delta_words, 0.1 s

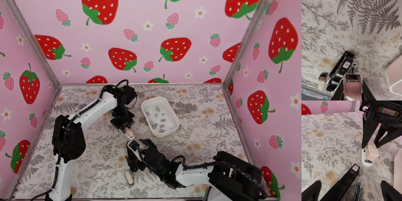R -77 769 346, -66 38 65, 63 -19 75, 95. L -127 771 453, 10 99 -12, 71 2 70, 27. Camera 885, 0 77 64, 100 0 0

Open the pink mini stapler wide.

R left 13 down 1 away 2 tipaway 1 ccw 1 tipleft 1 L left 1 up 6 away 2 ccw 1 close 10
